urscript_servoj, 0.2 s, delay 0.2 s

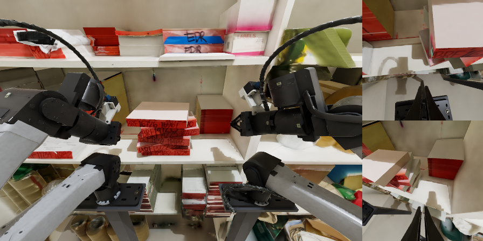R joints 37 3 36 -64 9 15, 123 -170 206, 77 39 -50, 36 -92 -15, 9. L joints -11 9 38 -77 -3 -4, 106 220 160, 66 -7 -75, -10 -100 0, 7. Camera -249 2 430, 87 0 -49, 1 -100 0
servoj([0.6422, 0.0513, 0.6345, -1.1187, 0.1564, 0.2698]) # right
rq_move(231) # right
servoj([-0.1836, 0.1653, 0.6572, -1.3429, -0.0543, -0.0679]) # left
rq_move(235) # left

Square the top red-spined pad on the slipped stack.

servoj([0.4429, 0.1553, 0.5012, -0.7765, -0.2122, 0.1460]) # right
rq_move(232) # right
servoj([0.5841, 0.3768, 0.5918, -1.2594, 0.5563, 0.6166]) # left
